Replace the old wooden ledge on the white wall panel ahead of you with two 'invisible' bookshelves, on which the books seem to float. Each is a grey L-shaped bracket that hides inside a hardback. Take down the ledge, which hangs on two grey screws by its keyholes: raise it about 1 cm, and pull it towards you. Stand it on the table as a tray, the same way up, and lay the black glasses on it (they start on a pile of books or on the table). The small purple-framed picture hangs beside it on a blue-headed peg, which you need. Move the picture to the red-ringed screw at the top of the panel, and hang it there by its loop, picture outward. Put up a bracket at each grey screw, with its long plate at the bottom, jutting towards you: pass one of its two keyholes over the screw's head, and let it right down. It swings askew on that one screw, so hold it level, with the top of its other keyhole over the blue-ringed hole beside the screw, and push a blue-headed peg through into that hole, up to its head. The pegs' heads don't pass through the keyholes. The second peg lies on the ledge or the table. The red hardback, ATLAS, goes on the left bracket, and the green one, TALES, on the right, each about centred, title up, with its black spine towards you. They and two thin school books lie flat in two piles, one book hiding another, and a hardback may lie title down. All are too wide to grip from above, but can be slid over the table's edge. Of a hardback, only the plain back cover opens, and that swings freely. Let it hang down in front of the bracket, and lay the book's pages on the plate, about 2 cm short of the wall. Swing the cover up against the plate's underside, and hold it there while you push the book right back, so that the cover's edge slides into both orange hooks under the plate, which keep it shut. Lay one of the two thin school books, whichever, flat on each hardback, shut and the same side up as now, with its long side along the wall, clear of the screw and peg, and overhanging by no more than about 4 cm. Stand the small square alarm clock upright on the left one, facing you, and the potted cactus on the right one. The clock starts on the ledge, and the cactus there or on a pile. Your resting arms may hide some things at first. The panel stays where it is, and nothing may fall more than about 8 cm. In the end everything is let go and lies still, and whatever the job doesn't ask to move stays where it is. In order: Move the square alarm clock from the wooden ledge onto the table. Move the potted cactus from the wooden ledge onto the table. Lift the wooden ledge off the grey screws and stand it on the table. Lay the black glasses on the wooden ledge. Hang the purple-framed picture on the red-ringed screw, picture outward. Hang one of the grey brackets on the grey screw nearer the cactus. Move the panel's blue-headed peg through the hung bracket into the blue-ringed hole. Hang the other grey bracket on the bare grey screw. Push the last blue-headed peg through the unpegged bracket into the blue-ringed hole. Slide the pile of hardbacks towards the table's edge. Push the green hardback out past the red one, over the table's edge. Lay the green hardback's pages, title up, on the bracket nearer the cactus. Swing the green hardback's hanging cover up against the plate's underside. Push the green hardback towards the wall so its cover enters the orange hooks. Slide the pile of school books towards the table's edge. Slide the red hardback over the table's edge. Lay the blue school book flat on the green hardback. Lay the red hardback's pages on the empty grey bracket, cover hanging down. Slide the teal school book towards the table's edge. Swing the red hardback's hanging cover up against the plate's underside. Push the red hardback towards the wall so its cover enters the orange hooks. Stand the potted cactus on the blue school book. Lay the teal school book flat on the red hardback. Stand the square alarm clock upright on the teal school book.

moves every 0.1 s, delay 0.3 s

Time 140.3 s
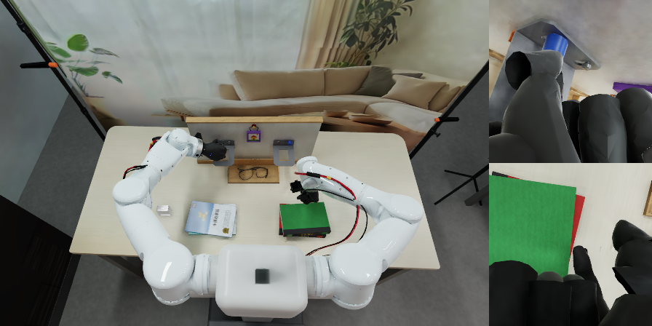C559 R553794385445571543440430539038e615715329 L466777434501581559600499499000e412709340

R503510505e495490510 L499498502
R502509503499500499500e495486511 L499498502
R504506505 L499498502
R503507504 L499498502
R503507504 L499498502
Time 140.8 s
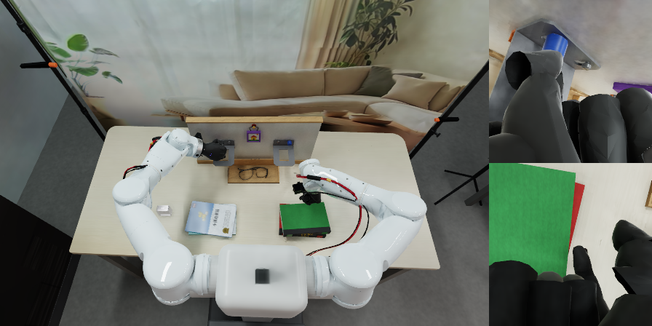C559 R555797387445571543440430539038e615712330 L466777434501581559600499499000e412709340

R502507503500500499500e496492507 L499498502
R501505500e497491506 L499498502
R503502500 L499499502
R501502499 L500499502
L500499502
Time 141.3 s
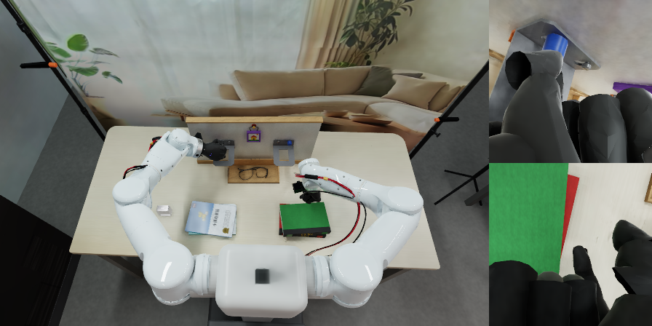C559 R555799389446572544439430538038e613709333 L466777434501581559600499499000e412709340

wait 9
R499509500 L494490492
R498518500 L488480481
R499515498 L493483483
R499513498 L494483486500501499500
R498515500 L485480485499499498500
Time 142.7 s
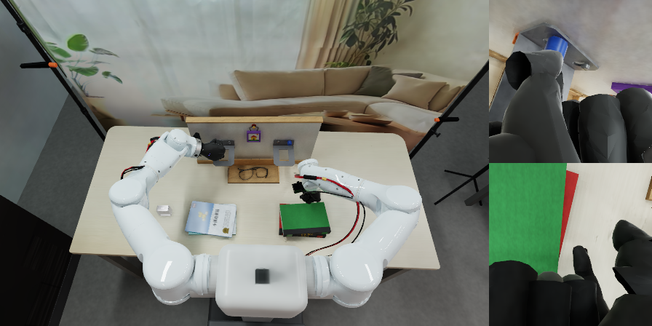C559 R555802389446572544439431538038e612710334 L462773431500580559600500500000e408707337

R497517499e493503506 L478477486
R498517499e493502505 L498486489496495493500
R500516499 L513495492493490489500
R500511495 L519503492492489488500
R500508491 L518504492492488488500
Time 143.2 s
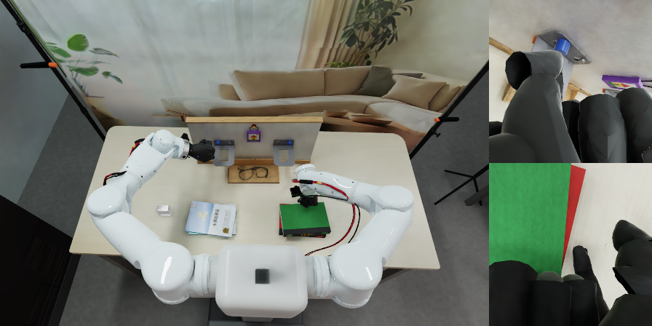C559 R554810388446572544439431538038e610712335 L455764425501582558600495506000e399703329

R499503489 L518504492491487489514
R501501486 L518503493491487490505
R501501481 L516502494493489491500
R501502479 L513501494494491492500
R500501480 L510501494495492494506
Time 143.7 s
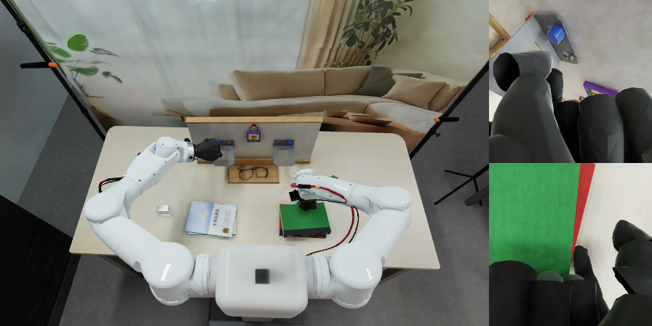C559 R553813385446572544439431538038e610714334 L463765423505589546592478533005e397706326

R500501488 L507501496497496496506
R500501490 L507501496497498497505
R501501490 L506500497497496497505
R501501489 L507500497497496497500
R501501490 L507500497498497496500
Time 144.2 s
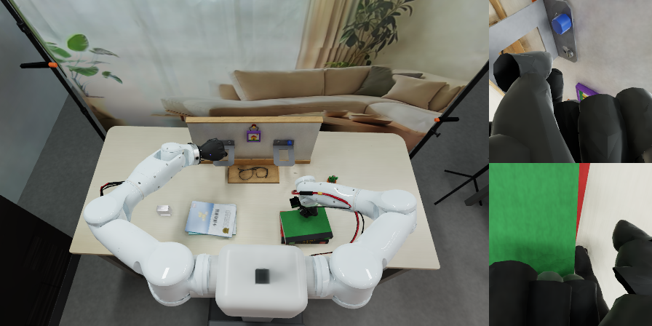C559 R553813378446572544439431538038e613713332 L466766422507591540584473547001e396708324

R501501490 L506500497498497496500
R501501490 L506500497497497497500
R501501492 L505499497498497498500
R500501495 L505499497
R500500497 L504500498
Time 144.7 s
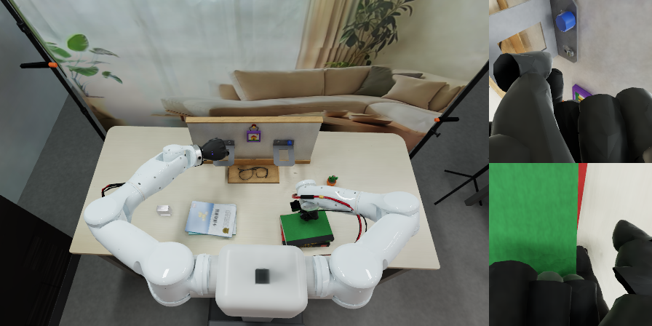C559 R554813374446572544439431538038e614713330 L468766421509593537579471555001e396709324

R501500497 L503500499
R501501498 L502500499
L502500499
L502500499
hold
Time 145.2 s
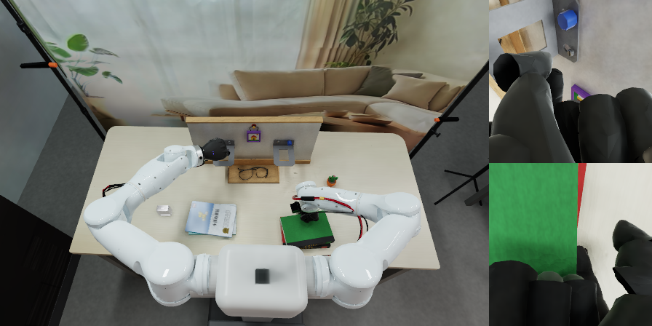C559 R554813373446572544439431538038e615713329 L469766421509593536578471556002e396710324

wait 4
R504500491 L504500499496494496505
R507500484500502500500 L507499498493488493505
R505500487 L506500497496492496500
R503500489 L506500497496493496505
R504499489 L504500498494490495505
R505500489500501500500 L504499498495492496500
R503500493 L503499499498496498500
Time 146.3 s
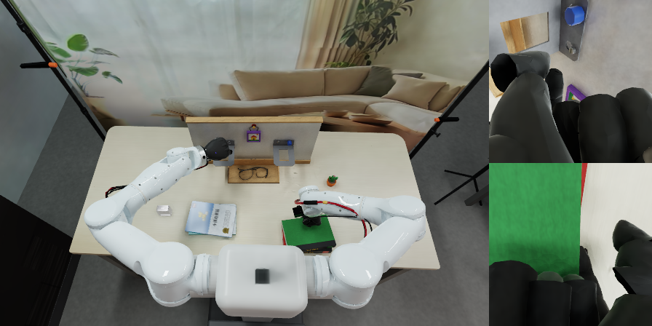C559 R556813368447572545440431539038e617713327 L471766420513595530566470569005e396711323

R502500494 L502500499498496498500
R502499494e501495500 L502500498497494497500
R502499493500501500500e502494500 L503499498496494497500
R502499495 L503499499496495497500
R502499495 L503499500497495497500
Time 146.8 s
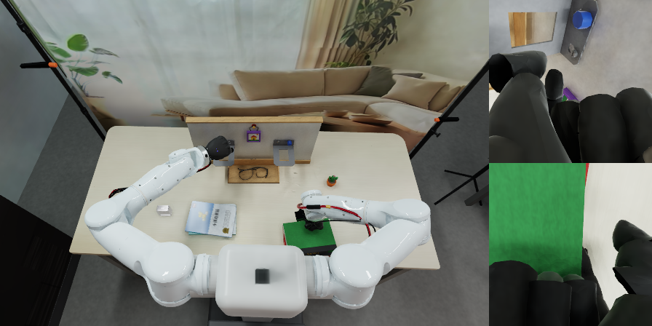C559 R558814363447572545440431540038e620712324 L473765420515596525555470578007e396712323

R502498497 L502500499498497498500
hold
hold
R499499501
R499499501
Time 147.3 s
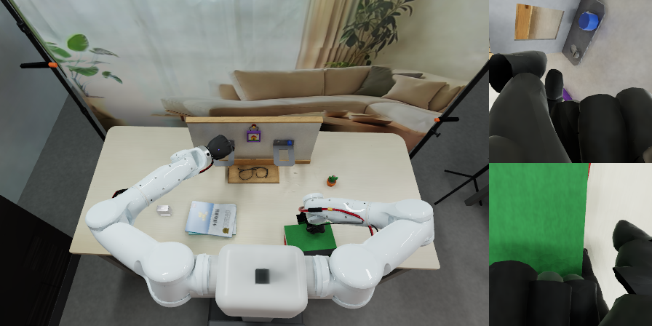C559 R559814361448572545440431541038e621711323 L474765419518596522549472583007e396713323

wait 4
R496496506505505502500 L501500499496493497506
R492493511509509505500 L503499498492487493506
R490491506511511506500 L506497497491487492506
R489490502512512506500 L505497498491487492500
R488492498511511507500 L504497498491487491505
R488493497512511507500 L504498498490487491500
R493496492507507504500 L504498498490487491505
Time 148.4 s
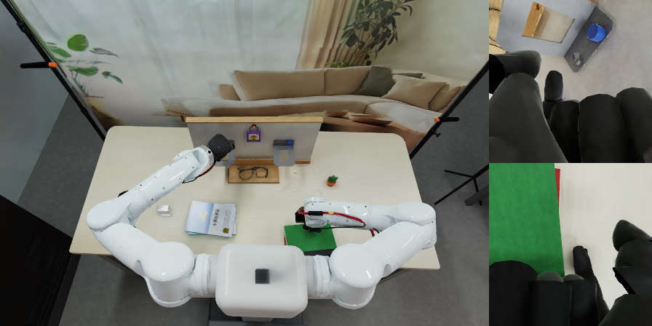C559 R555810365451558565452420536038e622712321 L475765418525596513528480594014e397714323

R497500486502502502500 L503497498490488490500
R501501485 L502498498490489490505
R501502481 L502498498490488490500
R502502481 L502499498490490491505
R502501483 L502499498492492492500
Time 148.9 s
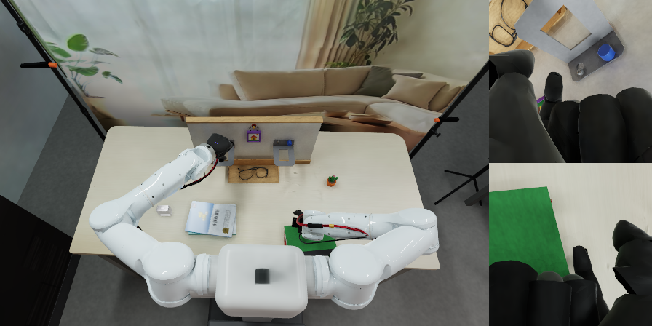C559 R552807362455546577461413530038e623714318 L476764417540592502502497600021e398716323

R502501486 L500499500493493494500
R501502491 L499500500496496497500
R501502493 L499500501497497497500
R502501491 L499501499496496496500
R502501490 L498500500495495496500
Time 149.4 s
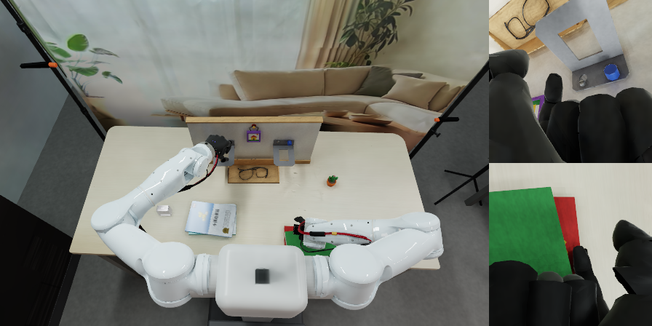C559 R553807356455546576462413530038e625714315 L477763416552586496489511599024e399717324

R501502490 L499500499495495495500
R501502491 L499500500496496496500
R501502493 L499501500498498498500
R501501496
R501501497
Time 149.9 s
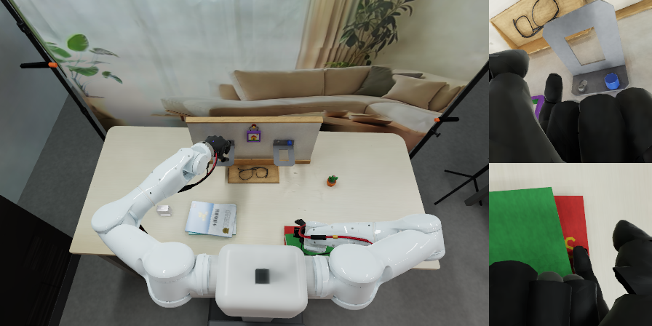C559 R553807353455546576462413530038e625714314 L477764415559581493484521596024e399718323

R501502498 L499500502
R501502498 L499500502
R501502498
R501501499
hold
hold
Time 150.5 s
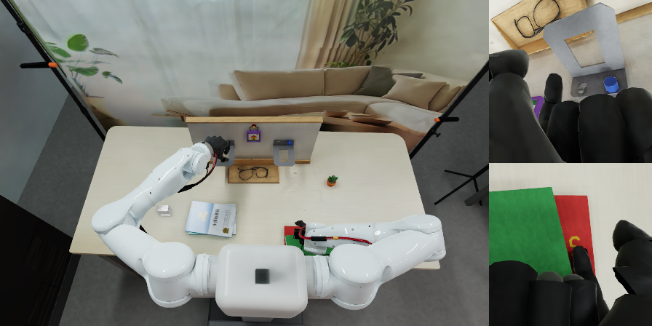C559 R553807352455546576462413530038e626713313 L477764415559580493483521596024e399718323

R501486501500501500500 L500499498495496496506
R500471502501501501500 L500499496491493492506
R497471506503501502500 L499500497493494493500
R494483503509504505500 L499501496492494493500
R491489499514507508500 L499501495489492490500
R490495490514507509500 L499501494487491489506
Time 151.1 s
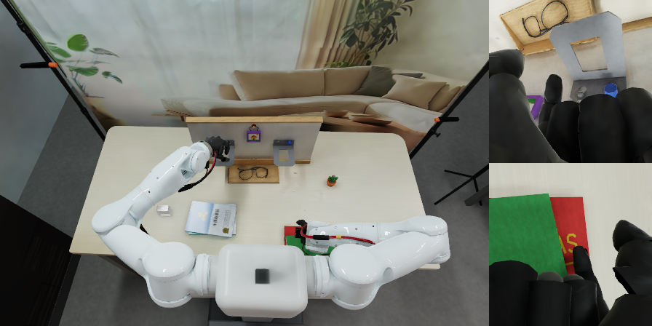C559 R554800352456546577462413531038e627712311 L477763414566574491478531593029e399719323

R490496490514507509500 L498501494487492489506
R489497489513507508500 L498500493488492488506
R489496491514507508500 L497501493488491488500
R491496491514506508500 L497501492487492489500
R492496491514506508500 L496500492487492489500
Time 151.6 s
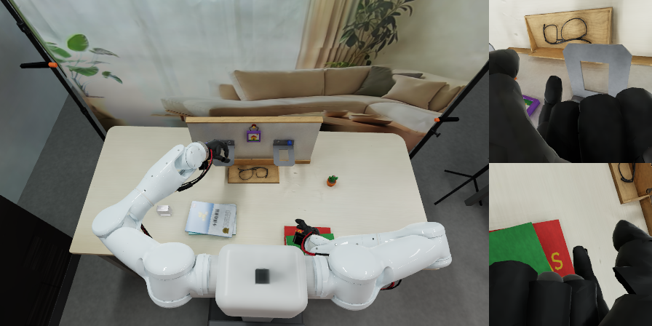C559 R550795351463515592479402507038e627717308 L477763410582556487475556579035e399721321

R493496490515506508500e492529483 L496500492488492488500
R494495489515506507500e493531475 L496500491488493488500
R501494484514509506506 L495500491488493488500
R502492481515509507506 L494500491488492488500
R508497473506508504506 L494501491489493490500
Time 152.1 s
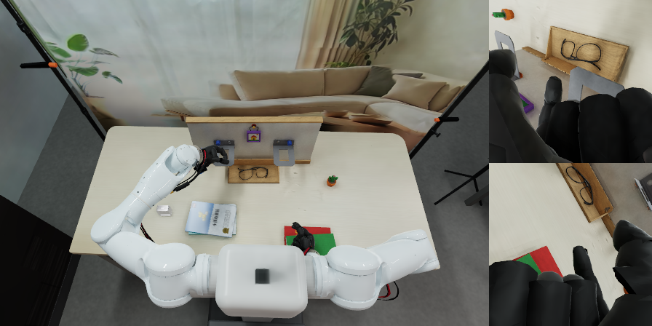C559 R546791347474482595492403479038e623728302 L477762406594533489480578560036e398724317

R514501467498508500500 L495500492491495491500
R516499467498508499500e502498445 L496499493492496492500
R510500479498506500500 L497501496495497496500
R510503479495506499500 L497501496496497495500
R511503474494506499500 L497499493494496492500
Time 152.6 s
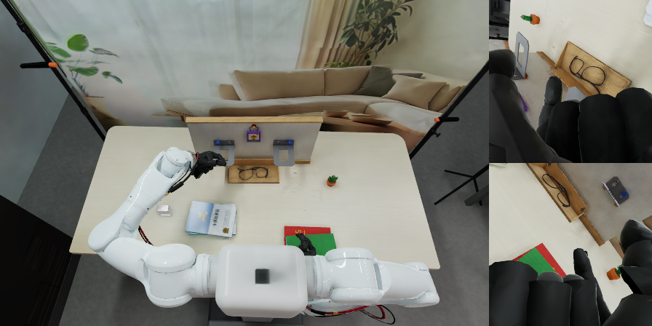C559 R550788334488469594494405468046e622736281 L475762402599512495491590542036e396726312

R512506467492507499500 L496500492493496492500
R508503480495505500500 L498500495495497495500
R508505480495505500505 L498500494495497495500
R510507475494506499505e495491471 L497498492494496493500
R511510468492507499500e493489467 L496499491493496492500
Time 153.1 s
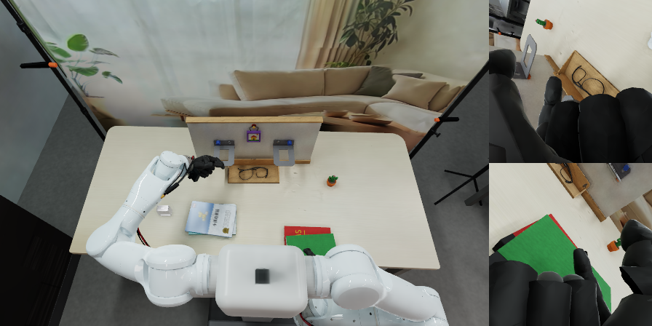C559 R555790321497480598489403480046e621733265 L473761399600501501499594533036e395727309

R508506480494505499500 L498499494496498495500
R509508482495504500500 L498500494496497495500
R512512477495505500500 L497498492494496492500
R513516471493505500500e496489480 L496500490493496491500
R508510482495503500500e495489479 L498500494496497495500
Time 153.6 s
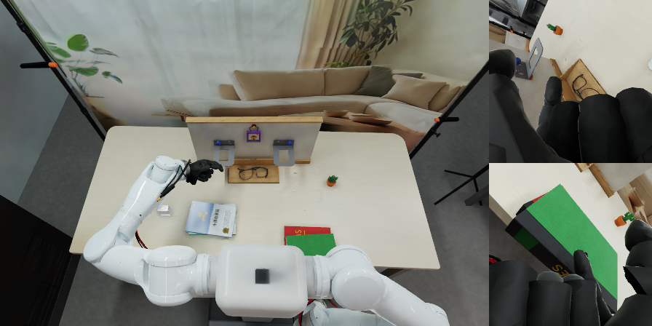C559 R560794309506491599487401491050e620728254 L472760396599488508509597524036e394728305

R513513498499499504500 L497499493495496493500
R516519507502494509500 L497496490493495489500
R517514508504495505500 L496500491494496492500
R511512507503497502500 L497499492495497493500
R505514507 L497497492495497493500
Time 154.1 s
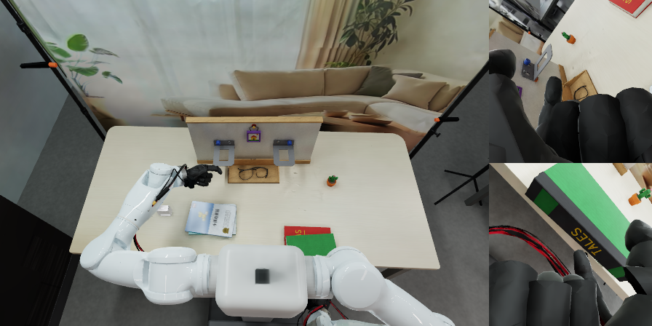C559 R565803302506498600495400498050e620723249 L470759392595474519524596513036e393728300

R503512508502498501500e492502489 L498499493496497494500
R501510507e490500484 L499499494497497495500
R505508504 L499499495498498496500
R502504503 L498498494497498495500
R500501503 L498498493496497494500
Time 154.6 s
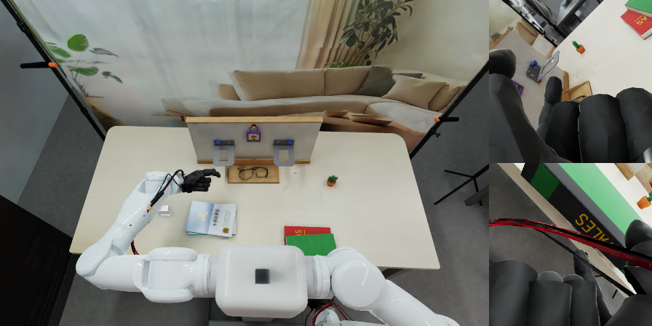C559 R567810304501496600498400496050e620721247 L468759389590465527534594507036e391728294

R500499504e490495483 L498499493496497494500
R500499504e488493479 L498498492496497493500
R504499501 L498498494497498495500
R502499502 L500500497
Re495497492
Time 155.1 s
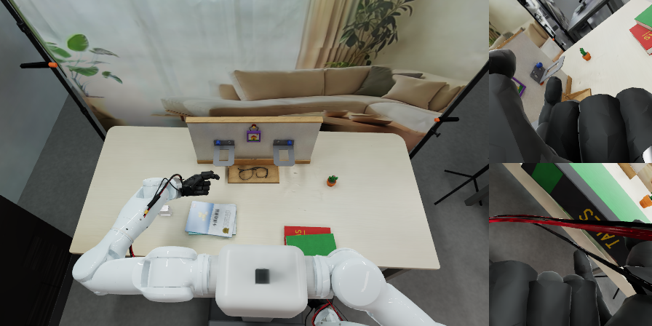C559 R567811304501496600498400496050e617720242 L467757387583457535545589502037e390727291

Re494496491
hold
hold
hold
hold
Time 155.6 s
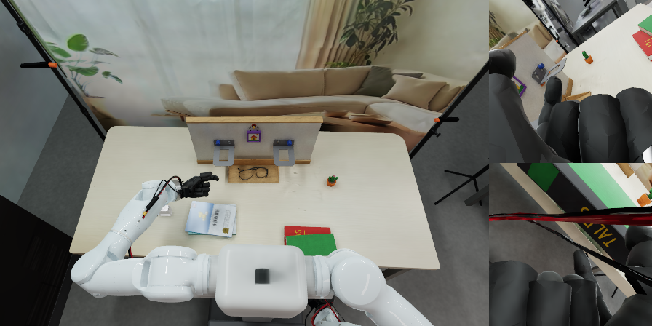C559 R568811305502495600498400495050e615719240 L467758386583457536546589501037e390727290

hold
hold
hold
hold
R499500501506500500500
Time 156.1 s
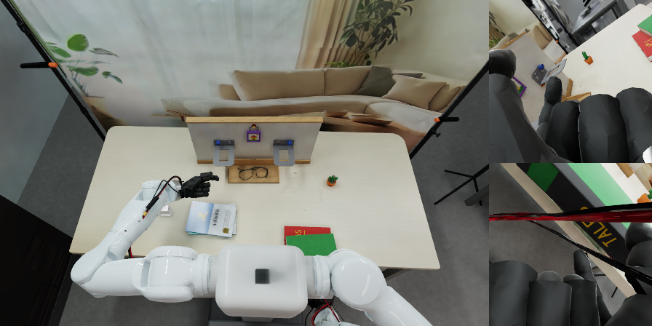C559 R568811305502495600498400495050e613720238 L467757386583457536546589502037e390727290

R498500502511501500500
R498502507509502500500e478508482
R498502512506501500500e477506482
R502501513504501500500
R502501511503501500500
R501501511e485503489
R500500507e482500486
